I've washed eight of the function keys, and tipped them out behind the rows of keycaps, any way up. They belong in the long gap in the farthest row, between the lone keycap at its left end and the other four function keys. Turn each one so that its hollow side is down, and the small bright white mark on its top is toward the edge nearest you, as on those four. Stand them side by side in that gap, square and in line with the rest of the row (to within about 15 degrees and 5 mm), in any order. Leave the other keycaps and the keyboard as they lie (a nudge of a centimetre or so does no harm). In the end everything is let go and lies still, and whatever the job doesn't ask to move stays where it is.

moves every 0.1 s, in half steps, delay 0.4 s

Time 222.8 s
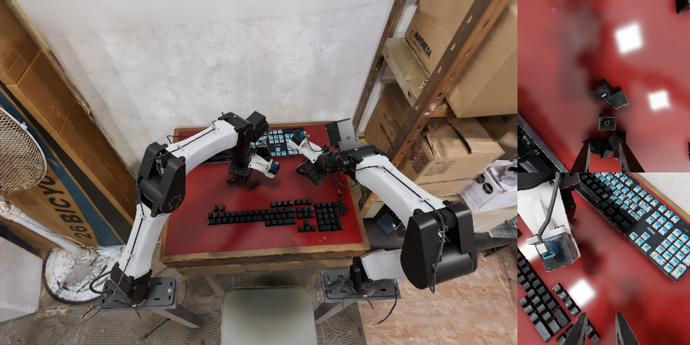C556 R529678375448576540561500579027 L486704381502600503472503404027

L505498505
L505498505
L505502505500500500500
L505506505
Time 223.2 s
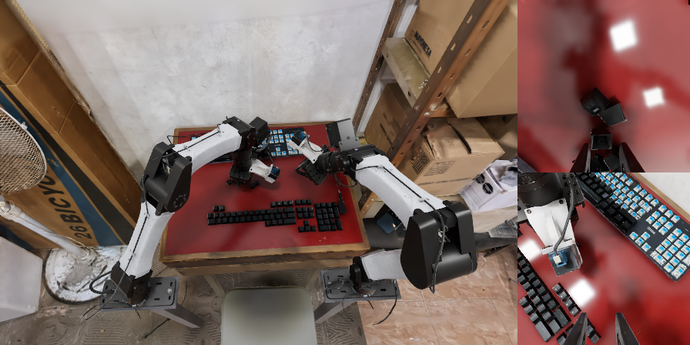C556 R529678374448576540561500579027 L486708380499600500472500404027

L505508505
L505506505
L505500505
L505498505
L506498507
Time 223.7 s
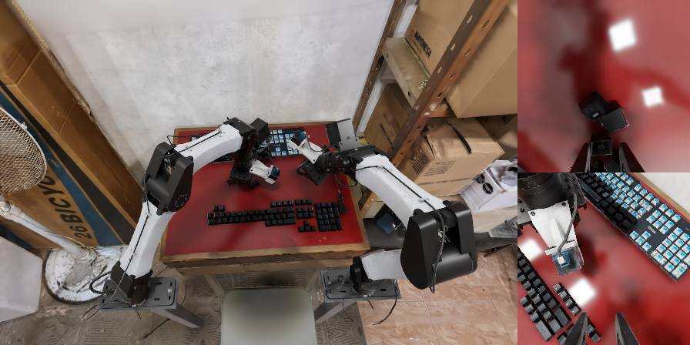C556 R529678374448576539561500579027 L486710380499600499472498404027

L506498507
L505498505
L505498505
L505498505
L505498505
L503498504
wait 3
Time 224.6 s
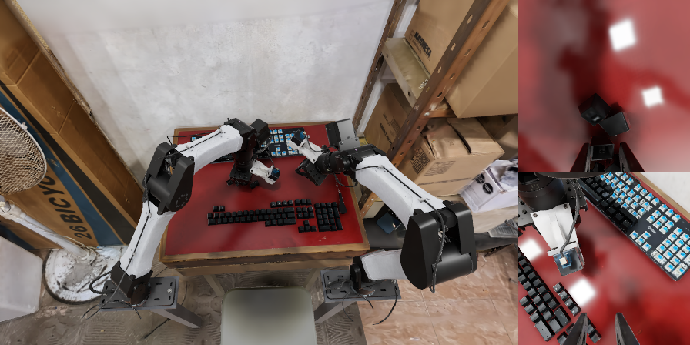C556 R529678374448576539561500579027 L486710381499600499472499404027

L500498502498500500495
L500500502498500500495
L500500500498500502494
L497500495498500502494
L497500495498500502494
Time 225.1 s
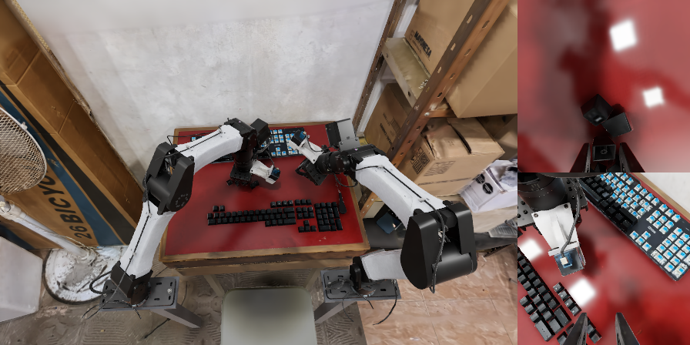C556 R529678374448576539561500579027 L486710381499600500472500404025

L497500495498500502494
L497500496498500502494
L497500496498500502494
L498500498500500500495
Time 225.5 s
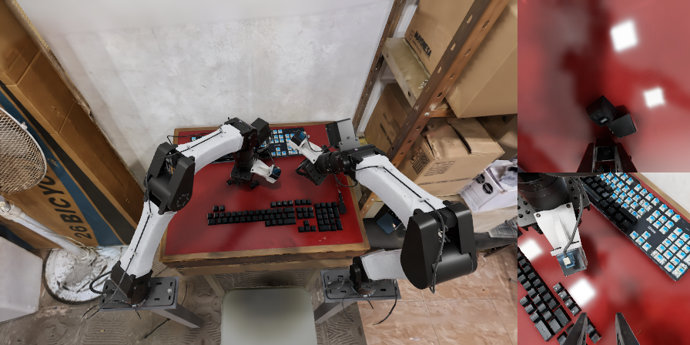C556 R529678374448576539561500579027 L487710382500600500472500404017

L500500500500500500495
L500474502505500497507
L500450502509500492500
L500436502512500491500
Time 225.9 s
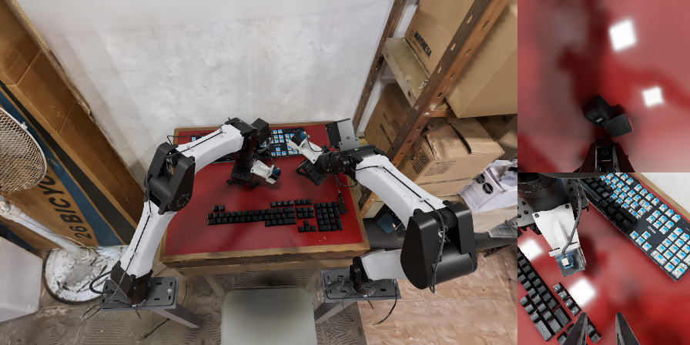C556 R529678374448576539561500579027 L486710381499600499472499404016

L500422502514500489500
L538406527523490454500
L575398548530482420500
R477480515518488517500 L572392544533476393500
